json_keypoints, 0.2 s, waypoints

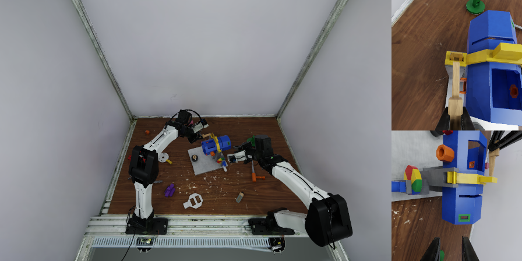R 342 -158 173, 61 52 -60, 60 20 77, 26. L 444 35 160, 25 -65 -72, -93 -37 1, 13. Camera -130 49 910, 64 2 -77, 0 -100 -2
{"right": {"points": [268.6, -219.9, 245.2, 327.6, -162.6, 154.8, 355.4, -153.4, 190.6]}, "left": {"points": [413.9, 112.8, 245.8, 428.6, 28.9, 159.7, 459.5, 41.3, 159.4]}}

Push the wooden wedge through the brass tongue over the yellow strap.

{"right": {"points": [268.8, -220.0, 245.2, 327.8, -162.7, 154.8, 355.6, -153.5, 190.6]}, "left": {"points": [416.7, 112.3, 242.2, 437.5, 31.3, 155.5, 456.1, 38.8, 155.3]}}
